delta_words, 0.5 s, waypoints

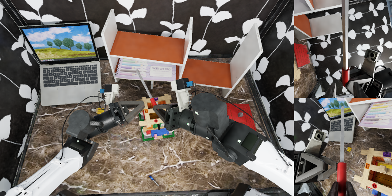R 38 511 250, -72 43 55, 68 58 44, 12. L -18 518 263, 90 -13 41, -4 -98 -22, 27. Camera 818, 0 87 49, 100 -1 0

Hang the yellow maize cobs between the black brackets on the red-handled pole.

R down 1 tipaway 0 close 12 L left 2 down 2 near 3 cw 1 open 1
